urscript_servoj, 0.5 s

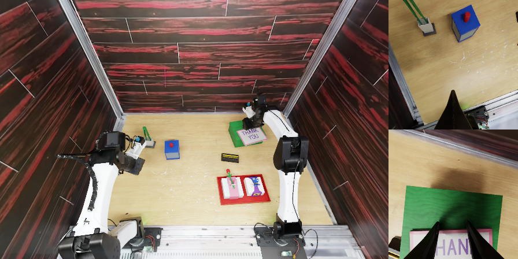R joints 3 132 120 -53 -5 -12, 549 -258 94, 41 11 -91, 28 -96 1, 50. L joints 6 65 65 -68 11 25, 245 301 191, 38 -15 -91, -36 -93 1, 0. Camera -123 50 883, 64 1 -77, 0 -100 -1
servoj([0.0523, 2.3096, 2.0981, -0.9264, -0.0896, -0.2121]) # right
rq_move(119) # right
servoj([0.1065, 1.1352, 1.1262, -1.1814, 0.1984, 0.4440]) # left
rq_move(255) # left

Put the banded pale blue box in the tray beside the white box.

servoj([0.0486, 2.3142, 2.0881, -0.9715, -0.0875, -0.2085]) # right
rq_move(120) # right
